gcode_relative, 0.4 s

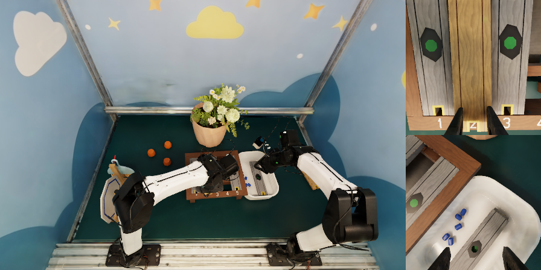R 347 -218 128, 37 41 -83, 69 -72 -5, 60. L 237 24 112, 27 4 -96, 6 -100 -3, 25. Camera -125 58 890, 64 -1 -77, 0 -100 2

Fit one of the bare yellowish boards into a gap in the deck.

T1 G91 G1 X-3.8 Y-47.6 Z-5.4 A-3.2 B3.3 C-5.5 S60.6
T2 G91 G1 X-33.4 Y-2.4 Z7.3 A-0.4 B-4.2 C0.4 S14.2
